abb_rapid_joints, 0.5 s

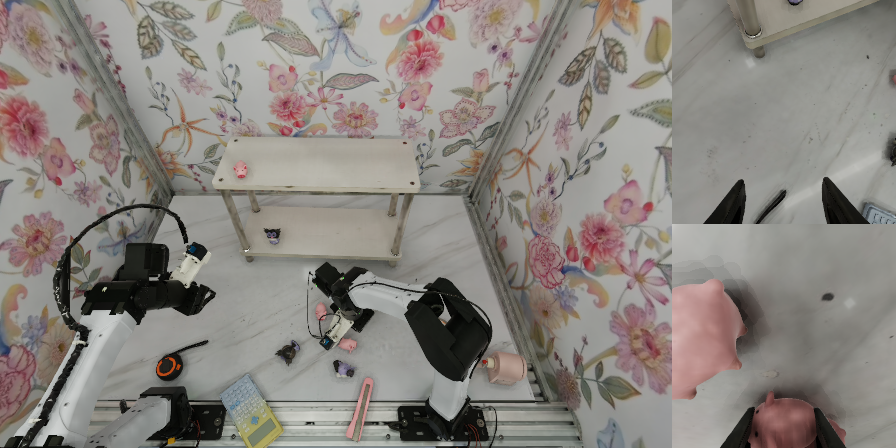R joints 45 103 63 -47 13 -95, 251 -107 19, 19 -13 -97, 66 75 3, 40. L joints 1 58 54 -55 15 22, 249 267 174, 50 -25 -83, -43 -90 1, 55. Camera -125 -57 876, 64 0 -77, 0 -100 0
T_ROB_R: MoveAbsJ [44.6,102.7,63.1,-47.4,13.0,-94.6], vmax, fine, tool0;
T_ROB_R: g_MoveTo 39.6;
T_ROB_L: MoveAbsJ [0.7,57.9,53.6,-55.1,15.0,21.9], vmax, fine, tool0;
T_ROB_L: g_MoveTo 55.1;

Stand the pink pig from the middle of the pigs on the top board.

T_ROB_R: MoveAbsJ [44.7,99.6,69.7,-56.8,13.0,-94.5], vmax, fine, tool0;
T_ROB_R: g_MoveTo 35.4;
